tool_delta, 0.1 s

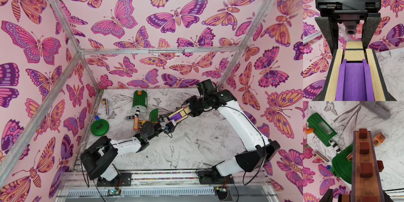R 196 615 428, -46 83 32, 49 53 -69, 54. L 124 642 381, 84 -9 54, 50 53 -69, 66. Camera 888, -1 78 62, 100 1 0

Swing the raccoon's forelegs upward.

R501503502498501499501 L506496499502503500459
